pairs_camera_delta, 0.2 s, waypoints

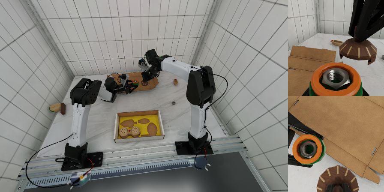R 5 -120 795, -39 25 89, 75 -47 46, 12. L -67 -89 842, 93 -28 23, 36 69 -63, 48. Camera 675, 0 -66 -75

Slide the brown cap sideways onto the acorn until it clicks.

R: position x=-16 y=-17 z=-12 rotation rx=+2.1 ry=-4.1 rz=+0.9 grip=-12 | L: position x=+1 y=+0 z=-1 rotation rx=+0.3 ry=-0.1 rz=+0.4 grip=-11
